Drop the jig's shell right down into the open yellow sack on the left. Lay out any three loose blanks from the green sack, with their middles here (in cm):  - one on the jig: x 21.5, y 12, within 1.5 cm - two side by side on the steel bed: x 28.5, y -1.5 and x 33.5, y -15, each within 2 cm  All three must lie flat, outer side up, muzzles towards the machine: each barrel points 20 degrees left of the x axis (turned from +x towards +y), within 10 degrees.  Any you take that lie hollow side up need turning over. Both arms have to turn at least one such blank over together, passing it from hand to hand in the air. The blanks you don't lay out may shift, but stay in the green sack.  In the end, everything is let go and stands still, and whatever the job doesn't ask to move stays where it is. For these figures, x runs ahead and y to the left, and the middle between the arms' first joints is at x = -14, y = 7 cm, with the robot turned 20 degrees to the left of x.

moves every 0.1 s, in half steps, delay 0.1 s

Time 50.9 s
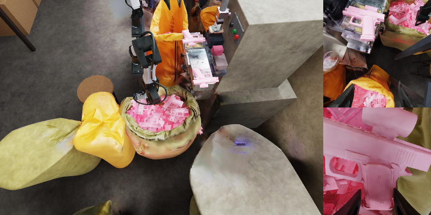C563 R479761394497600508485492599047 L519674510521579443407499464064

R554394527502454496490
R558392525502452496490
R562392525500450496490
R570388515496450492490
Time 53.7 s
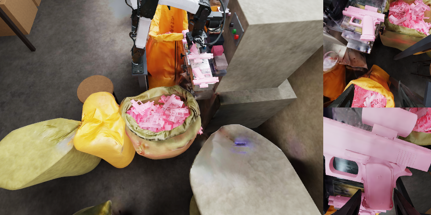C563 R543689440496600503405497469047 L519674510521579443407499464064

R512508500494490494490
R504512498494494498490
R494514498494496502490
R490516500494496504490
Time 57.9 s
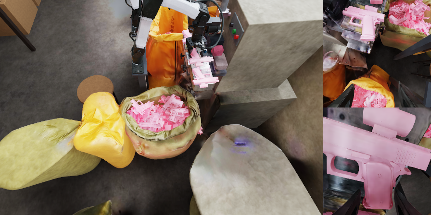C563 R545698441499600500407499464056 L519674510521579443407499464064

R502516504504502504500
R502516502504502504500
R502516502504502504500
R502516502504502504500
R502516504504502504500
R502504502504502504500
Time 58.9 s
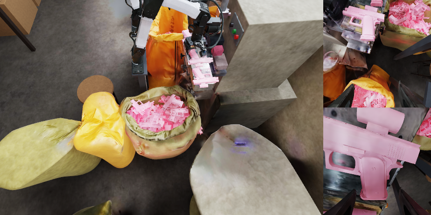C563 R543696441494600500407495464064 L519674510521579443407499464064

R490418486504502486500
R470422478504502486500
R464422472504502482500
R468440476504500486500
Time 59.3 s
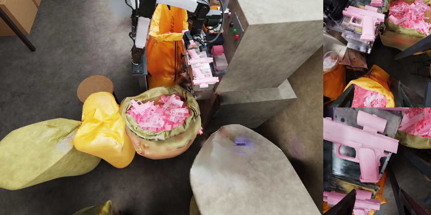C563 R540684438499600500407499464064 L519674510521579443407499464064

R470460484504500494500
R480478492
R486486496
R492486498
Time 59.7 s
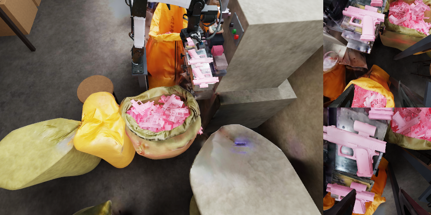C563 R536680436501600500407501464064 L519674510521579443407499464064

R494486500
R496488500
R496488500
R496488500
R496488500
R496488500
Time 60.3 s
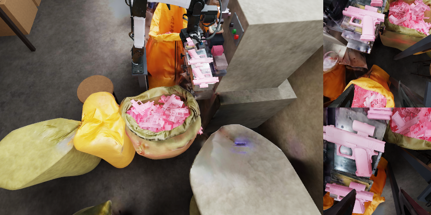C563 R536679436500600501407501464064 L519674510521579443407499464064

R496490500
R498494502
hold
hold
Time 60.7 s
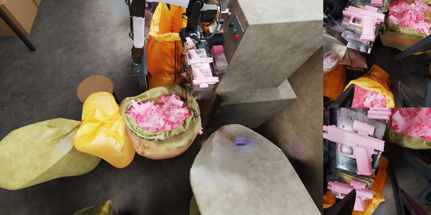C563 R536678436502600502407502464064 L519674510521579443407499464064

hold
hold
hold
hold
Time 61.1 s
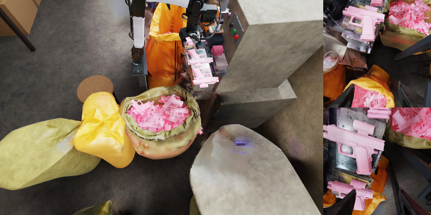C563 R535678436502600502407502464064 L519674510521579443407499464064

hold
hold
hold
hold
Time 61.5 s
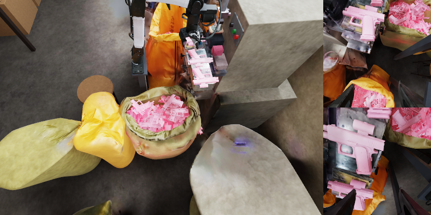C563 R535678436502600502407502464064 L519674510521579443407499464064

hold
hold
hold
hold
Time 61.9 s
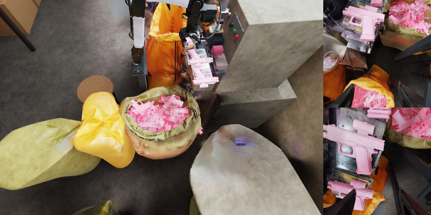C563 R535678436502600502407502464064 L519674510521579443407499464064

done
